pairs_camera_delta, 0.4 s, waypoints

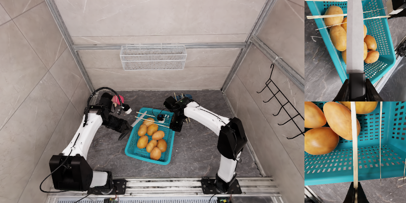R 137 169 843, -4 63 78, 34 -72 60, 5. L -133 152 764, 60 43 67, 71 9 -69, 24. Camera 883, -1 -65 -76

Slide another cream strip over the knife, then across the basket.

R: position x=-2 y=+4 z=+5 rotation rx=-1.0 ry=-0.9 rz=-1.0 grip=-5 | L: position x=-1 y=+0 z=+0 rotation rx=+0.1 ry=+0.0 rz=+0.0 grip=-24
